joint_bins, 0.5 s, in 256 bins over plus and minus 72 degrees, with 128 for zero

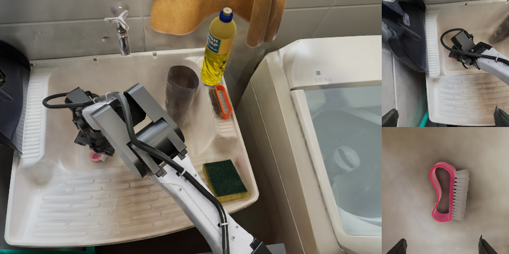R joints 38 160 108 -28 -6 60, 392 152 79, 8 20 -98, -35 -91 -22, 68. L joints 12 77 99 -85 7 11, 274 219 573, 49 -1 -87, 0 -100 1, 92. Camera 36 -20 870, 45 -14 -88, -11 -99 10

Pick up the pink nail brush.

131 145 142 129 130 131 179 128 128 128 128 128 128 255
